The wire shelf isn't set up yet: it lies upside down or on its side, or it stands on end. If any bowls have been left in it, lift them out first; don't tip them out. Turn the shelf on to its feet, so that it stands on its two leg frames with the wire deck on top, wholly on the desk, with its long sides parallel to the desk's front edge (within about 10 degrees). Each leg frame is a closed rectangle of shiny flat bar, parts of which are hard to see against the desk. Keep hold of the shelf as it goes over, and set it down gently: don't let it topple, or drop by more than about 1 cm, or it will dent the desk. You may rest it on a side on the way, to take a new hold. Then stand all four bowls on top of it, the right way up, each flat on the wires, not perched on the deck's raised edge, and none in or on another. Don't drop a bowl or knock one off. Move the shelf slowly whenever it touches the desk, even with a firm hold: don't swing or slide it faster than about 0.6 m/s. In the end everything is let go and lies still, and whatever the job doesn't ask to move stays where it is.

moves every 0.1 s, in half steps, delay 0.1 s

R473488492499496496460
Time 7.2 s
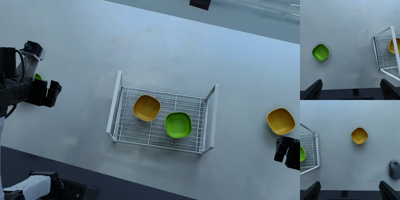C571 R593691284511588546597500477095 L428689323510586549596504473095

R447476486498494490460
R446474482498494490460
R442484483500498490474
R443500487500502490483
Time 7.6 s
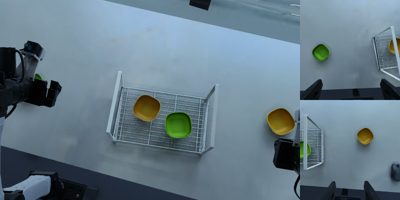C571 R585689284510588546599497485040 L428689323510586549596504473095

R429518495497502488500
R431534505495504489500
R441538512497508488500
R447538519501510487500
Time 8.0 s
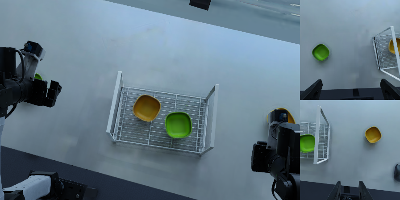C571 R571693283511589544599492492030 L428689323510586549596504473095

R471522517504512491500
R470524520506512490500
R463528524504510491500
R442540525501506489500
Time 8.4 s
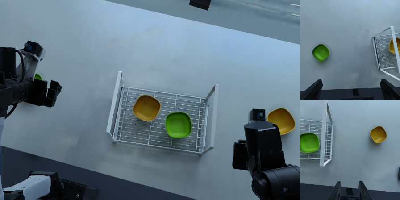C571 R562698285514589544599488493030 L428689323510586549596504473095

R460530522502506491500
R465530523504508491500
R458528523506508490500
R442538525503504489500
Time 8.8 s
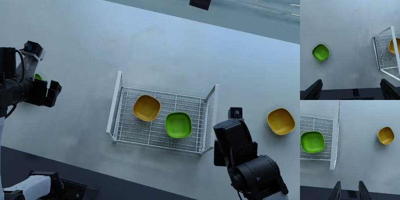C571 R553704288516589543599484495030 L428689323510586549596504473095

R458530521502504491500
R462530522503506489500
R458530523503506489500
R442538525503502487500
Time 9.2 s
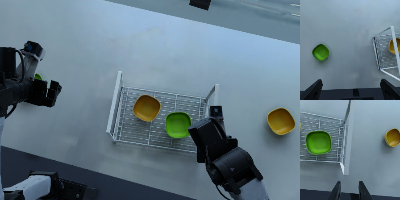C571 R544710291519589542598481497030 L428689323510586549596504473095

R457530519501502489500
R460526520504504491500
R456524523506504490500
R441532527505500488500
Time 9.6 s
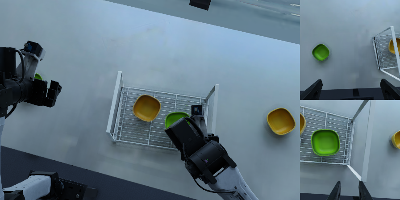C571 R535717293522589541597476500030 L428689323510586549596504473095

R454522524506500490500
R455518526508502492500
R451514527508502492500
R435524530508500490500
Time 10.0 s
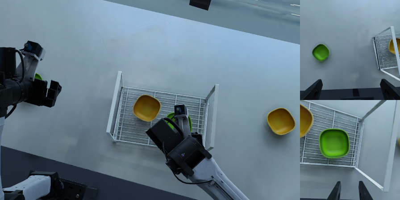C571 R526723295524588540596472503030 L428689323510586549596504473095

R452520524506500490500
R461528526504500491500
R465532531505500488500
R458538537505498488500
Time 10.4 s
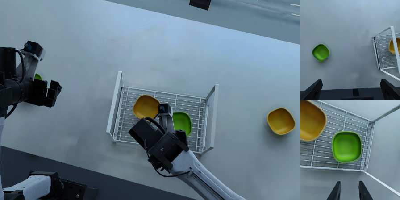C571 R517729298526588540595469505030 L428689323510586549596504473095

R465534527505498488500
R480530526506498490500
R488520528506498492500
R491520529506498492500
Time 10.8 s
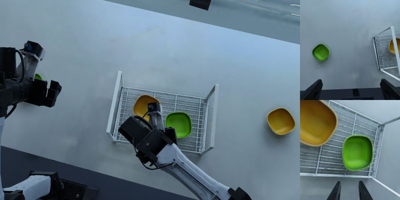C571 R511737301528587540594466508030 L428689323510586549596504473095

R492524527504498491500
R496520524504498491500
R497512521504498491500
R499508521504498491500
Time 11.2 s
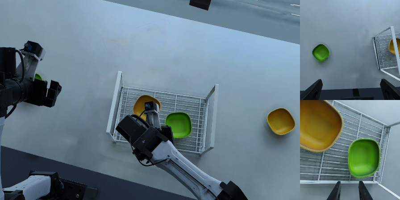C571 R509742304528587540594466508030 L428689323510586549596504473095

R499506519504498491500
R500510518503496489500
R502510516503496489500
R503506514504498491500
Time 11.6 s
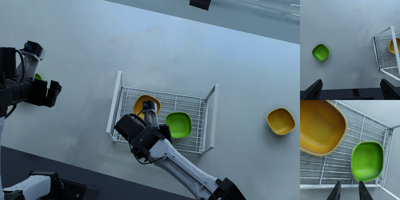C571 R508744305529587541593465509030 L428689323510586549596504473095

R505500511504498491500
R507498511502498491500
R508498508502498491500
R508498508502500491500
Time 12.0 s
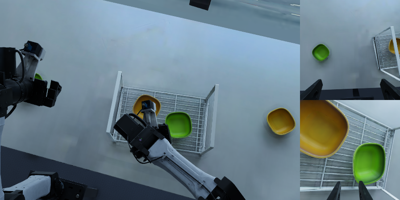C571 R507744306528586542593465509030 L428689323510586549596504473095

R508498506502500491500
R508498506502500491500
R507498502500500494500
R506498500
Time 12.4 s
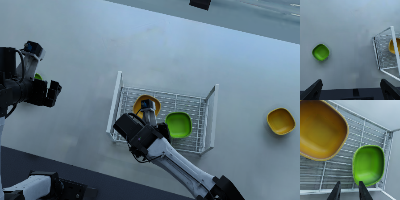C571 R507744307530585543592463509030 L428689323510586549596504473095

R504498499
hold
hold
hold
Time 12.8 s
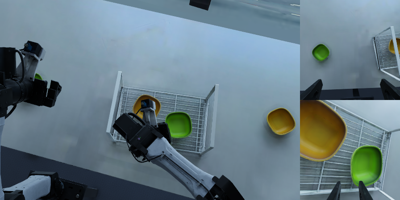C571 R508744307531585543592461509030 L428689323510586549596504473095

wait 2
R508520508
R516538517
R526556520
R530566521
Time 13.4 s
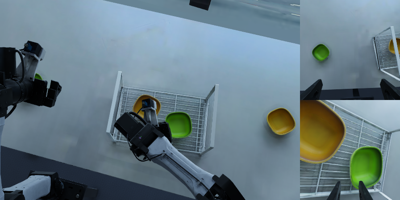C571 R510746308532585543592461509030 L428689323510586549596504473095

R519556520
R509542518
R499526513503496503500
R499516504
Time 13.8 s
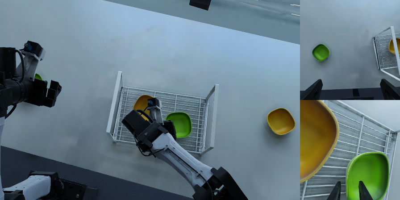C571 R513753311533584542591460509030 L428689323510586549596504473095

R500514500
R502512500
R503510497
R503510497
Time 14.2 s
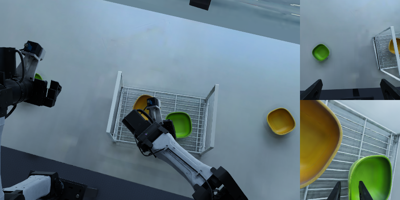C571 R513754312532584543591461510030 L428689323510586549596504473095

R503510497
R501504498
R500502500499500502470
R500500498499500502470
